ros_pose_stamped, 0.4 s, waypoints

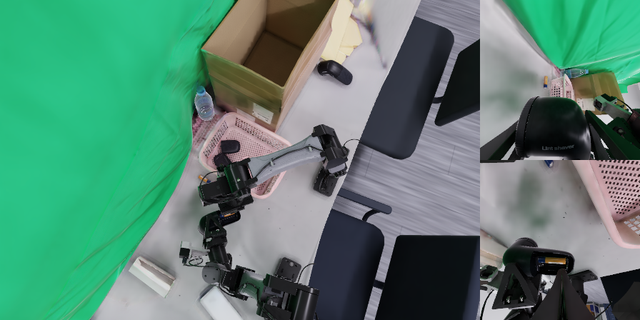R 254 74 152, -4 23 -97, -68 -72 -15, 0. L 306 146 111, 68 -70 -20, -4 -30 95, 76. Camera 171 189 1200, 12 -25 -96, -90 -44 0
right_pose: {position: {x: 0.2537, y: 0.0742, z: 0.1519}, orientation: {x: -0.925, y: 0.361, z: 0.060, w: 0.104}}
right_gripper: {position: 0.0000}
left_pose: {position: {x: 0.3059, y: 0.1463, z: 0.1105}, orientation: {x: 0.748, y: 0.203, z: 0.306, w: 0.554}}
left_gripper: {position: 0.0760}

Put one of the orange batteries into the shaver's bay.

right_pose: {position: {x: 0.2546, y: 0.0736, z: 0.1519}, orientation: {x: -0.924, y: 0.364, z: 0.057, w: 0.101}}
left_pose: {position: {x: 0.3051, y: 0.1485, z: 0.1039}, orientation: {x: 0.749, y: 0.215, z: 0.303, w: 0.548}}
left_gripper: {position: 0.0349}
